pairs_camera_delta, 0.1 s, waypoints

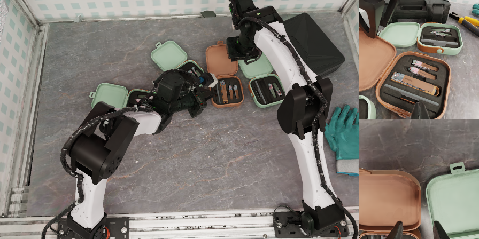R 192 -207 953, -1 15 99, 99 -11 2, 33. L 101 -80 924, 83 -22 51, 43 84 -33, 0. Camera 880, -2 -37 -93

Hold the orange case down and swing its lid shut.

R: position x=+0 y=-2 z=+13 rotation rx=+0.1 ry=+0.0 rz=+0.1 grip=-1 | L: position x=+0 y=+3 z=+5 rotation rx=-0.3 ry=-0.4 rz=-0.7
